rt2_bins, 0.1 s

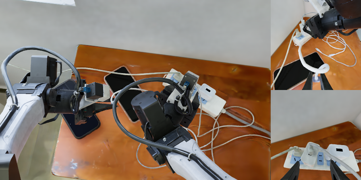R 404 -71 81, 79 -38 -48, -40 -91 6, 52. L 337 119 110, 18 -89 -41, -98 -21 2, 12. Camera 165 35 846, 28 4 -96, 13 -99 0

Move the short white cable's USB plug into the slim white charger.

0 129 128 127 128 128 128 113 128 128 128 128 128 128 255
